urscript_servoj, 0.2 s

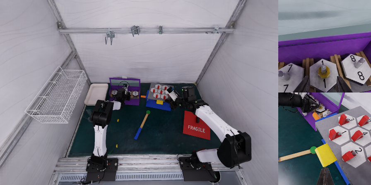R joints 14 79 63 -26 -27 -24, 361 -141 228, 55 60 -58, 74 -68 0, 0. L joints -13 126 73 27 0 0, 574 169 78, 88 -21 -43, -23 -97 0, 37. Camera -133 64 887, 66 -1 -75, -2 -100 0
servoj([0.2363, 1.3704, 1.1015, -0.4468, -0.4764, -0.4161]) # right
rq_move(254) # right
servoj([-0.2352, 2.1979, 1.2776, 0.4740, -0.0004, 0.0052]) # left
rq_move(154) # left

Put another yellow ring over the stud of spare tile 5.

rq_move(255) # right
servoj([-0.2371, 2.0382, 1.1745, 0.3743, -0.0156, -0.1037]) # left
rq_move(152) # left
